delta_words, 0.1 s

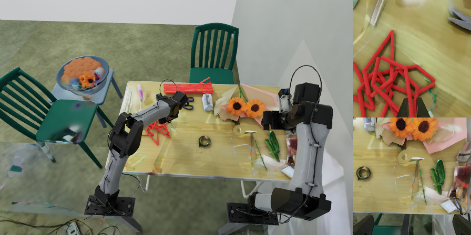R 378 668 438, 1 89 46, 100 0 -4, 92. L -76 905 635, -28 85 44, 88 5 47, 11. Camera 985, 0 82 57, 100 1 0

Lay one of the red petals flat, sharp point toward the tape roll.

R right 0 L left 27 up 17 away 5 tipnear 2 cw 5 tipright 3 open 9
